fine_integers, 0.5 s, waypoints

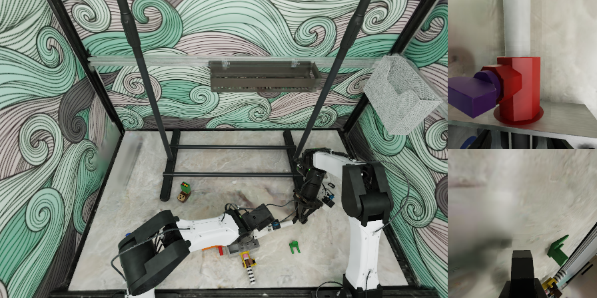R 271 -223 40, -59 24 -77, -81 -20 55, 14. L 210 -21 32, 25 -21 -95, -95 -24 -19, 47. Camera -52 74 844, 63 -1 -78, -1 -100 1
27122,-22325,3961,20724,-18317,-9303,1397,20984,-2070,3157,24138,-19259,5144,4672

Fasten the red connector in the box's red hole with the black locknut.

27172,-22292,3933,20751,-18334,-9302,0,21658,-2012,3088,22825,-17650,2050,4724
